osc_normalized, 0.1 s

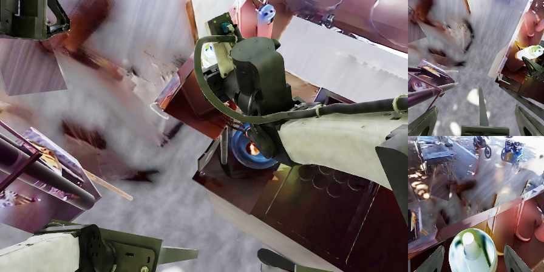R 391 77 359, 72 56 -40, 61 -79 0, 68. L 266 277 577, 47 1 -88, 2 -100 0, 92. Camera 53 -1 827, 36 14 -92, 17 -98 -9

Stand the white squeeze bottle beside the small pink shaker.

[0.003, 0.001, 0.000, 0.000, 0.000, 0.000, -0.31, 0.000, 0.000, 0.000, 0.000, 0.000, 0.000, -1.00]
